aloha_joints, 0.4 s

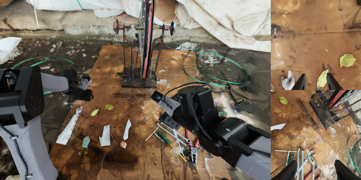R joints 27 60 38 -21 8 -35, 288 -122 298, 70 21 -69, 65 -58 49, 71. L joints 11 130 78 -17 13 17, 470 303 98, 38 -15 -91, -18 -98 8, 38. Camera 52 5 711, 61 0 -79, 1 -100 0
[0.185, 2.262, 1.362, -0.293, 0.225, 0.300, 0.42, 0.472, 1.052, 0.665, -0.364, 0.148, -0.610, 0.77]

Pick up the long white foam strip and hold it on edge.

[0.426, 2.137, 1.241, -0.482, 0.088, 0.541, 0.42, 0.703, 1.281, 0.420, 0.346, 0.228, -0.983, 0.76]
